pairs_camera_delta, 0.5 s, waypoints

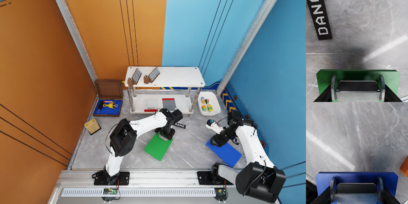R 390 236 783, -15 53 84, 79 -44 42, 68. L 75 222 832, 1 60 80, 84 43 -33, 68. Camera 863, 1 -65 -76

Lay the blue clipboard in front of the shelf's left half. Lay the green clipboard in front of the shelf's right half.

R: position x=+0 y=-13 z=+58 rotation rx=+0.6 ry=+15.9 rz=+17.0 grip=-13 | L: position x=+85 y=-8 z=+31 rotation rx=+6.0 ry=-15.8 rz=-21.1 grip=-13
